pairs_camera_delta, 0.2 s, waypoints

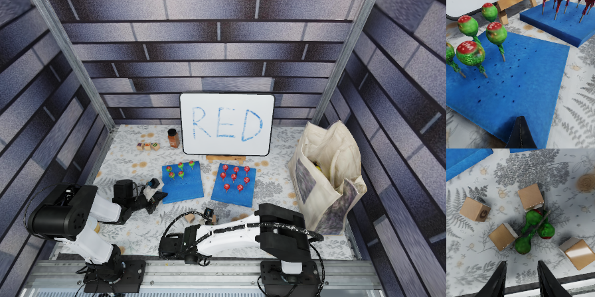R -75 324 778, 2 18 98, 96 28 -7, 36. L -253 203 927, 68 -10 73, 60 64 -47, 0. Camera 873, 0 -64 -77

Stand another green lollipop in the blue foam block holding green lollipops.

R: position x=+0 y=+2 z=+7 rotation rx=+0.3 ry=-0.2 rz=-0.4 grip=-1 | L: position x=-1 y=+15 z=+3 rotation rx=-4.2 ry=-1.2 rz=-0.1
